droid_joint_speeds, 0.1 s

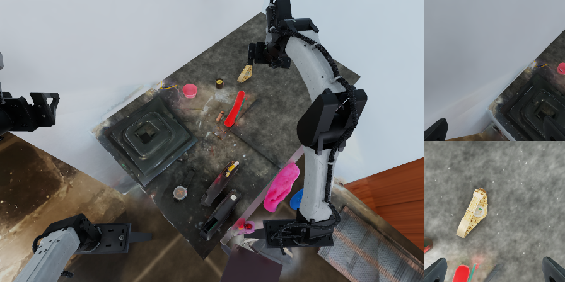R joints 10 136 133 -59 8 12, 566 -238 140, 48 -5 -88, -9 -100 1, 94. L joints 19 52 65 -47 16 11, 279 356 312, 84 0 -54, -1 -100 -1, 94. Camera 1 -2 704, 41 -6 -91, -3 -100 6

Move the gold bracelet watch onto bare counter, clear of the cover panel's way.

[0.17, 0.50, 0.39, 0.07, 0.12, 0.22, 0.00, 0.00, 0.00, 0.00, 0.00, 0.00, 0.00, 0.00]
